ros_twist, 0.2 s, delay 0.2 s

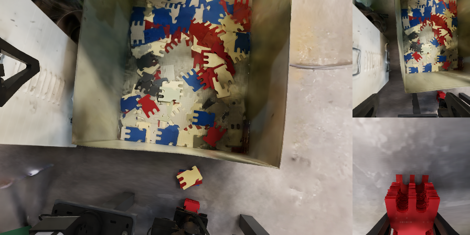R -5 -17 57, 1 1 -100, 8 100 1, 54. L 278 259 591, 45 -3 -89, 0 -100 3, 92. Camera 207 4 803, 16 11 -98, 16 -98 -8

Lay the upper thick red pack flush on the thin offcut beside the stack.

right_twist: {linear: {x: -0.002, y: 0.001, z: -0.012}, angular: {x: 0.00, y: 0.00, z: 0.00}}
right_gripper: {position: 0.043}
left_twist: {linear: {x: 0.000, y: 0.000, z: 0.000}, angular: {x: 0.00, y: 0.00, z: 0.00}}
left_gripper: {position: 0.092}
